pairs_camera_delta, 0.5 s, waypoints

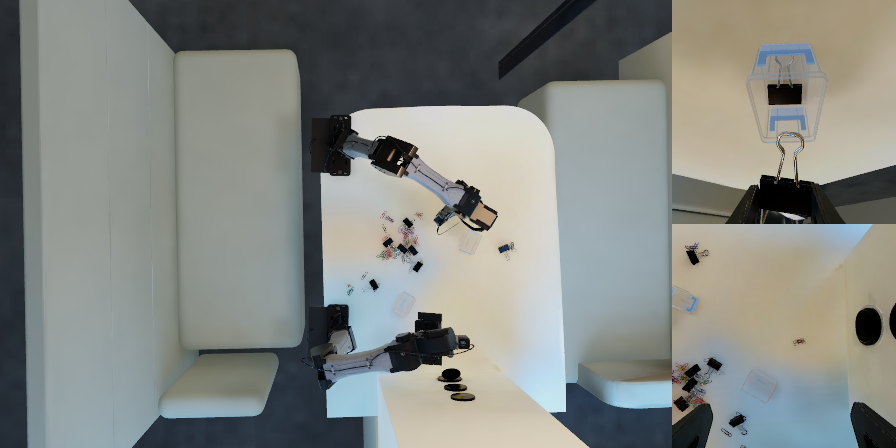R 280 311 1703, 46 2 89, -1 100 -2, 92. L 402 -100 1908, 23 -27 93, -73 -68 -2, 34. Camera 2005, 2 0 -100

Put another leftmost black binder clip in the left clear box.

R: position x=+0 y=+0 z=+0 | L: position x=-1 y=+5 z=+11 rotation rx=-0.5 ry=+0.8 rz=-12.6 grip=-10
